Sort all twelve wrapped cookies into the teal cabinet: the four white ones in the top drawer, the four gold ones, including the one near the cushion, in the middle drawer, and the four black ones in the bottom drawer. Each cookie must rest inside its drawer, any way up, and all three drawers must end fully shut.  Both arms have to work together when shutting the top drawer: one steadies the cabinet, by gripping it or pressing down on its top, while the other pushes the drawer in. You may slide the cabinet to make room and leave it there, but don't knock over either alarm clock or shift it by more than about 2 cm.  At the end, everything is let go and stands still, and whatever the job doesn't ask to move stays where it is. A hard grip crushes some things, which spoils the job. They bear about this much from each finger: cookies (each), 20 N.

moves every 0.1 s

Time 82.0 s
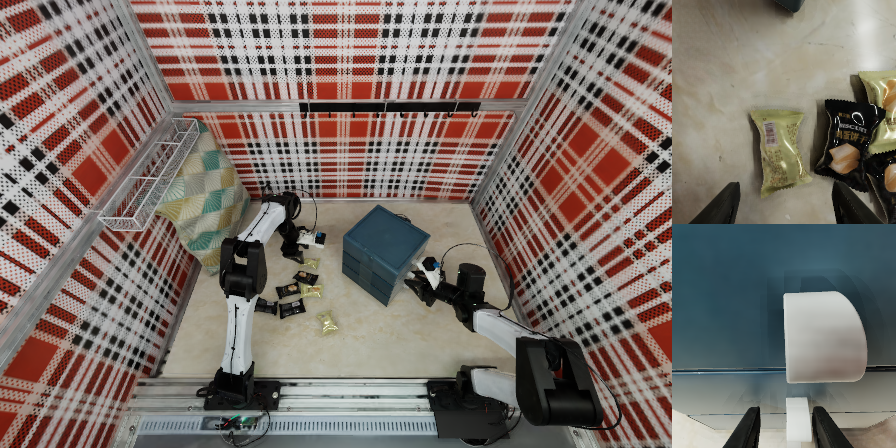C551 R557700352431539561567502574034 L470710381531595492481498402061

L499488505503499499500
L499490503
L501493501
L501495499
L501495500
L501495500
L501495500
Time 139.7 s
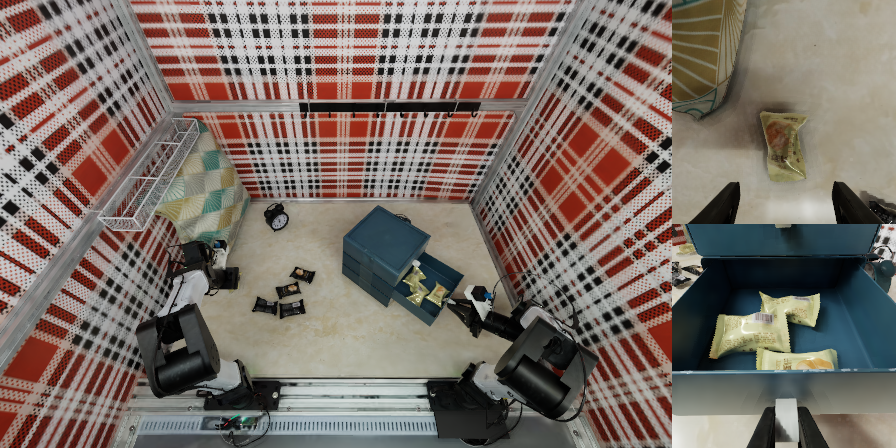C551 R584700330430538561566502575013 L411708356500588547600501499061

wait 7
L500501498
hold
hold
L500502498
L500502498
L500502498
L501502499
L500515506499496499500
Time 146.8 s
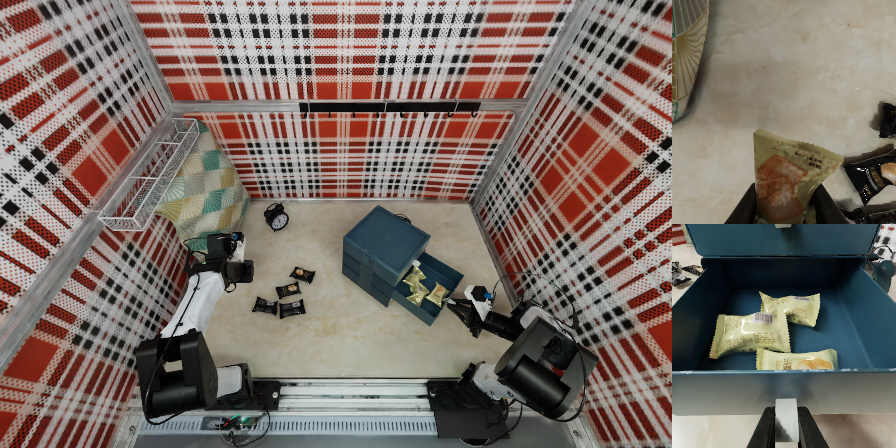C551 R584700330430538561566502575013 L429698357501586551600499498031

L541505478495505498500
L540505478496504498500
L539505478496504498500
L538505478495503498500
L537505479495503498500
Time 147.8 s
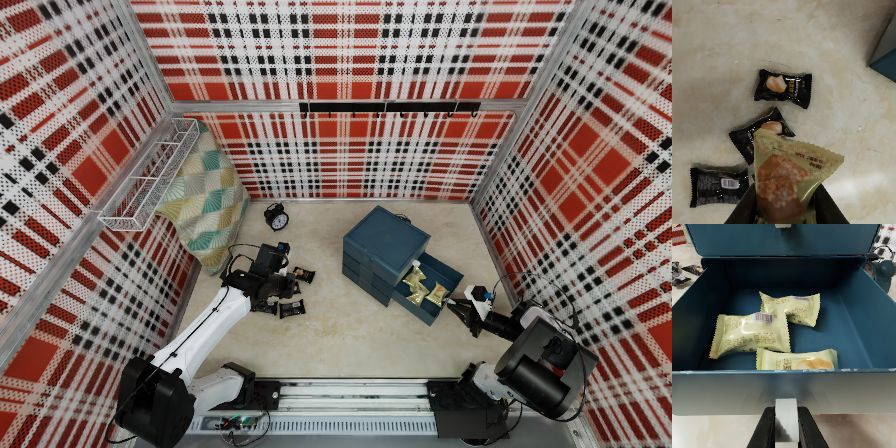C551 R584700330430538561566502575013 L464694343517587547597493477031

L536497487499502499500
L536494489499502499500
L537494490499502499500
L537496490499502500500
L536498489499502500500
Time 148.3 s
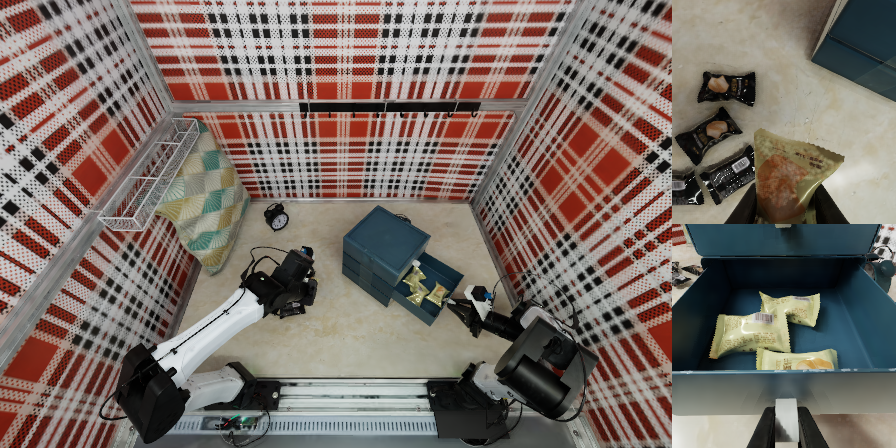C551 R584700330430538561566502575013 L480690338523586545595491469031

L536499489499503500500
L536498490499503500500
L537498491499503501500
L538498491499503501500
L539498491500503501500
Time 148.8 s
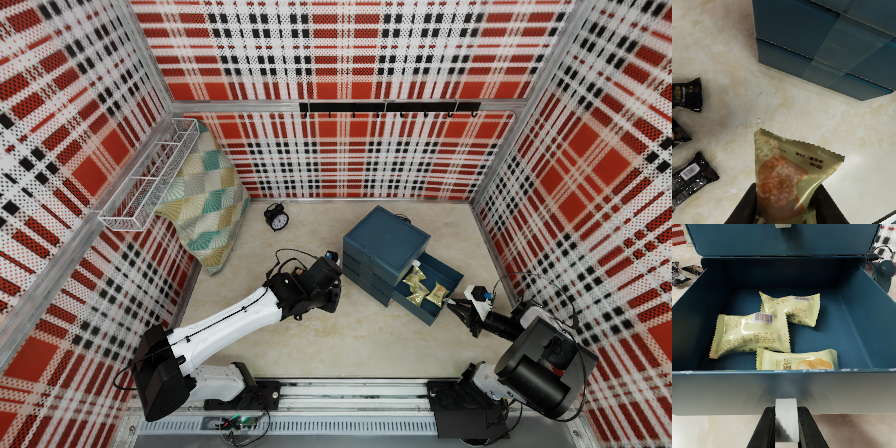C551 R584700330430538561566502575013 L496688332530586542591488460031

L538498491500503501500
L538498490500503501500
L538498491500503501500
L538499491500503501500
L538500491500504501500
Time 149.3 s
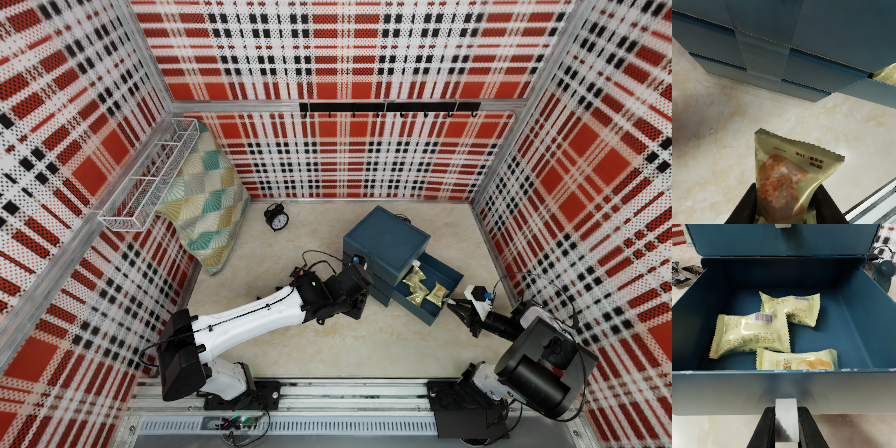C551 R584700330430538561566502575013 L515684326536584540587486452031

L538501490500504501500
L538501490500505501500
L539501490500505501500
L540500490501505501500
L540501490501505502500
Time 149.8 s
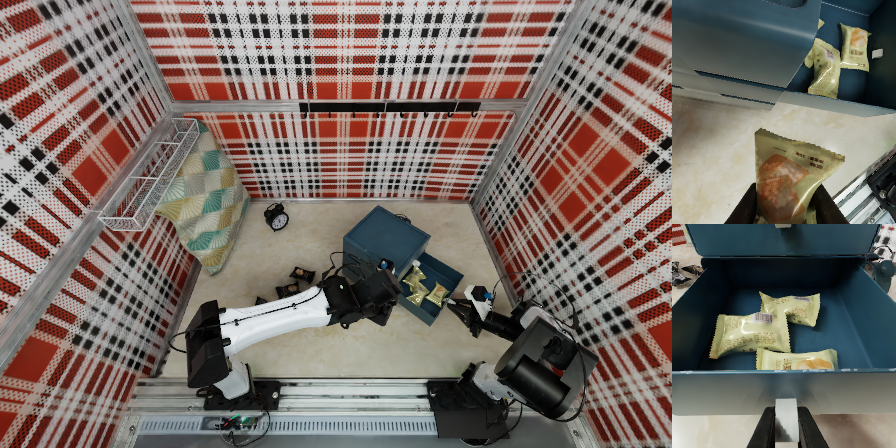C551 R584700330430538561566502575013 L532680320542583536581483444031

L541503493501505502500
L542504497501505502500
L541506499500506502500
L540509507500507502500
L539511513500508502500
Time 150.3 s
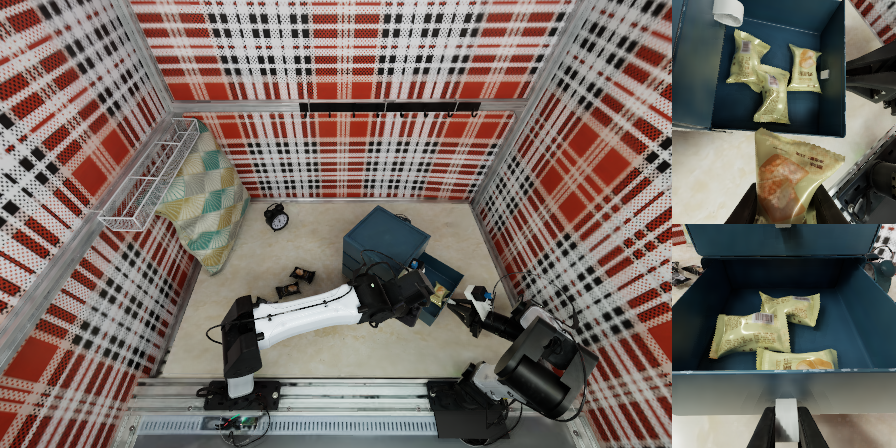C551 R584700330430538561566502575013 L548677319547581534577481439031

L538513517500509502500
L536515522500510503500
L533517528500509503500
L531518531500509503500
L529525529499510504500
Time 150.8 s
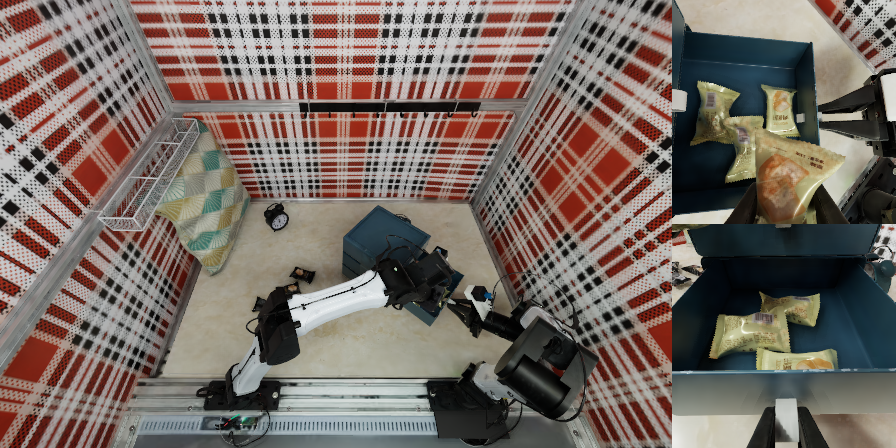C551 R584700330430538561566502575013 L565677329553579531570480432031

L528531526498511505500
L518542516496509507500
L508549508494507510500
L500549501493506511500
L501542500494505509500
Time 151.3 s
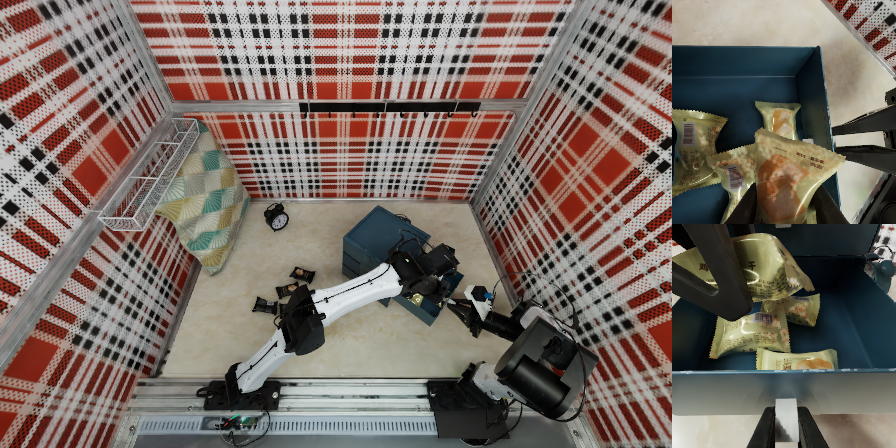C551 R584700330430538561566502575013 L571687334550583523566480428031

L500536501495504507500
L499532502496503506500
L499528503497502505500
L499527503497502504500
L500527503498502504500
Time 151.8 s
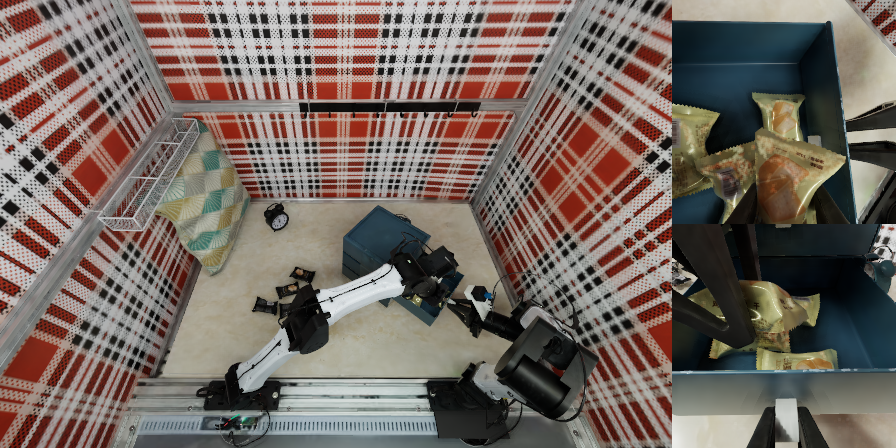C551 R584700330430538561566502575013 L571691334548585520565480427031

L500529504498501504500
L499529504498501504500
L500532504498501504500
L499534504498501504500
L500531504499501504526
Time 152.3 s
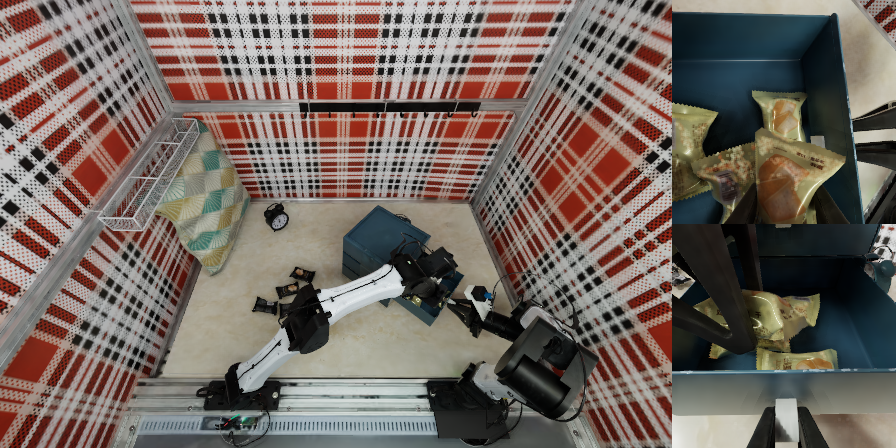C551 R584700330430538561566502575013 L571693334547586519566480427036

L500528504499501503526
L501523504499501503516
L500524504499501503500
L499523503499501503500
L499523504499501503500
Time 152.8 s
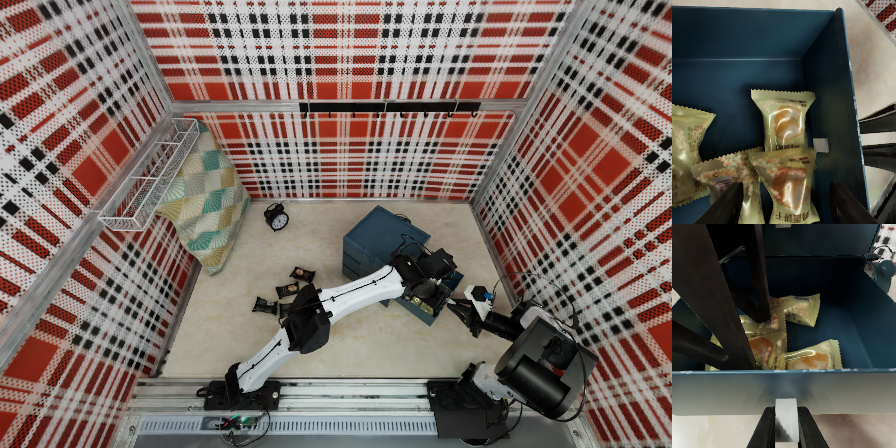C551 R584700330430538561566502575013 L571695334548586519565480427057

L499521503499501503500
L499516502
L498512500
L497510499499500503500
L496509499498500503500
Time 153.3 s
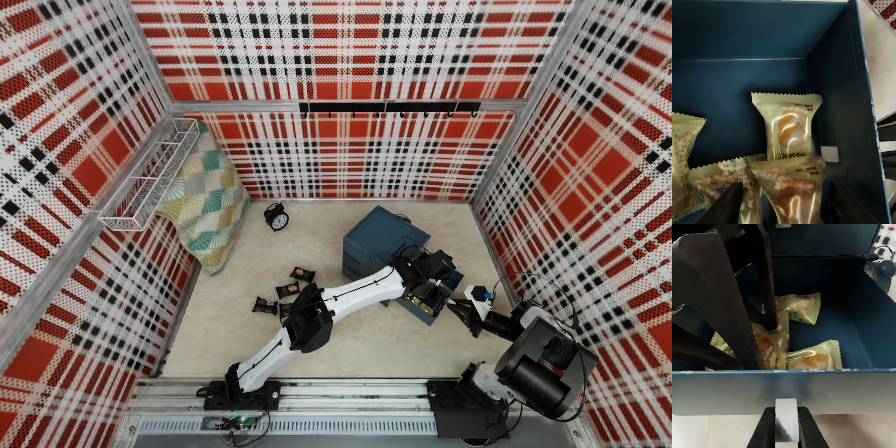C551 R584700330430538561566502575013 L572697335548586519564480426057

L496508499498500503500
L496507498498500503500
L495507498498499503500
L495506498499499503500
L496506498499499503500
L496506499
L497505499
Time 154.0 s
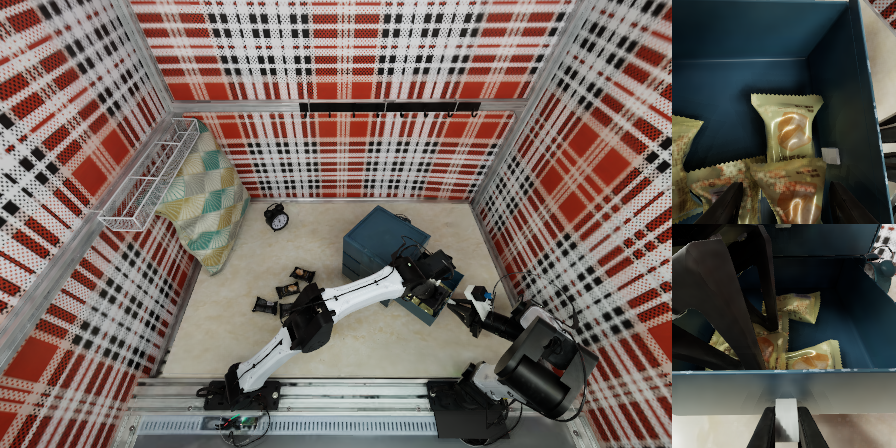C551 R584700330430538561566502575013 L572698335548586519564480426057

L497505498
L497503498
L497501498
L497500498
L498500498
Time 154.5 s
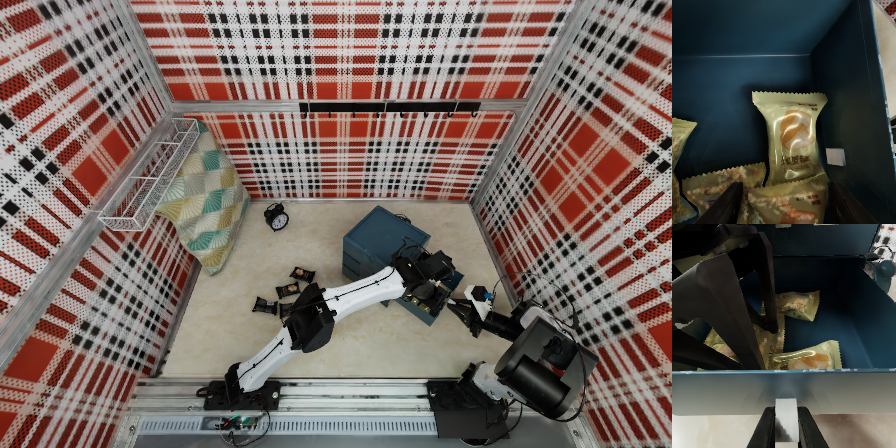C551 R584700330430538561566502575013 L572699335547586519565481426057

L498500498
L498500498
hold
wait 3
L500484499502500497500
L500469499504499495500
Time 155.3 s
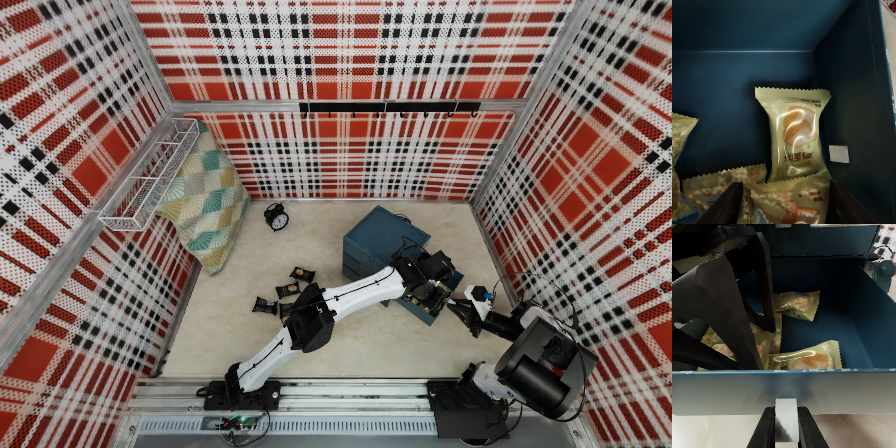C551 R584700330430538561566502575013 L571699335546587519565481427057

L500462499505499494500
R500500500500500500539 L496450496506500492500
R500500500500500500539 L493437493508501489500
R499498501502500500528 L494434492509501488500
R499494502504500501500 L490437484509505488500
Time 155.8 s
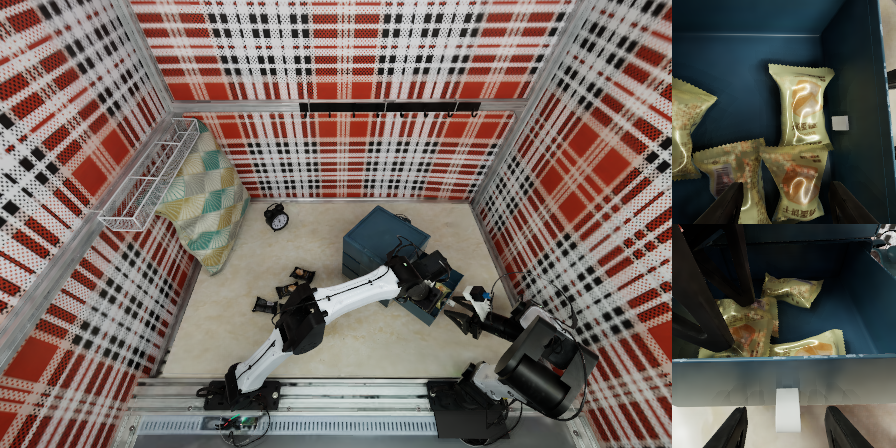C551 R585702329430541559566505575051 L565695332543588520567484427057

R499493503505500501500 L487444480509509488500
R500492503505499501500 L484449477509511488500
R492491516505501501500 L486447479510513486500
R484490528505503501500 L485453477508514486500
R478489539505505500500 L483460474507516488500
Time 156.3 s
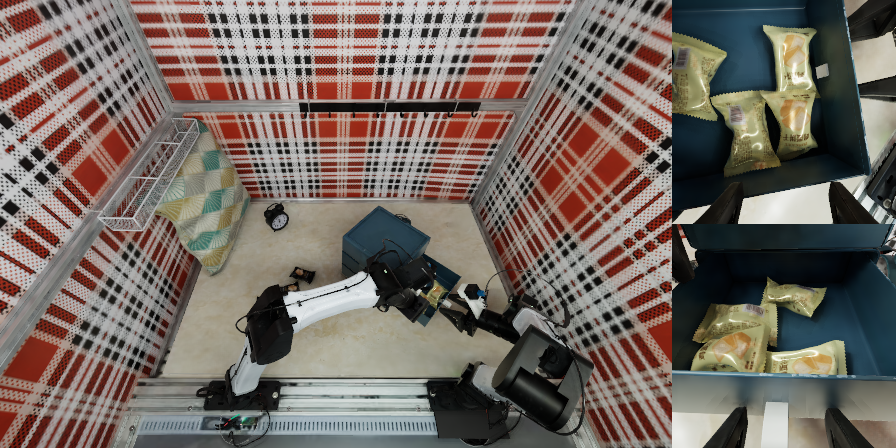C551 R580701331430540558565503576051 L551689323544588519560487421057

R487489536504507502500 L491465479506514489500
R490489540503509502500 L491465490507514487500
R488490543503509501500 L488463499508515485500
R479488544505507499500 L480463502509517485500
R488486538506508499500 L492458508509513483500
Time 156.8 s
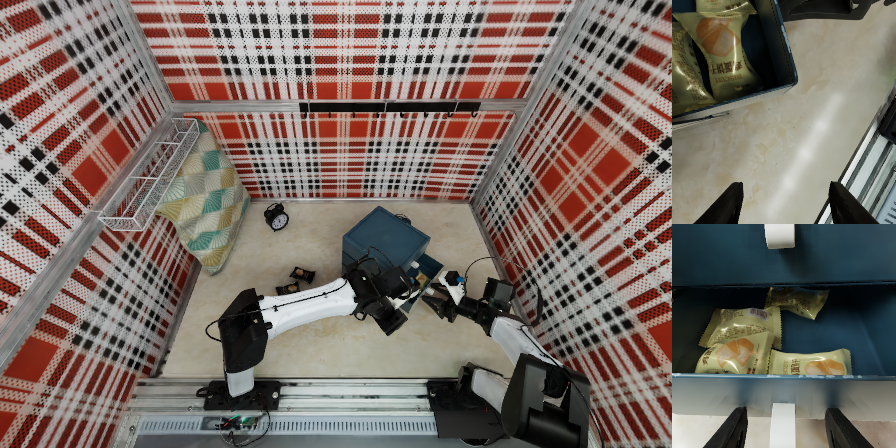C551 R569701341429539558565506576051 L536693317540591510549488413057

R491488533507508498500 L495459516510513482500
R491492529506506498500 L493465520510514482500
R484495525505502498500 L485472524510516484500
R485495523505502498500 L481472527510516484500
R488492523506502498500 L484470527511518484500
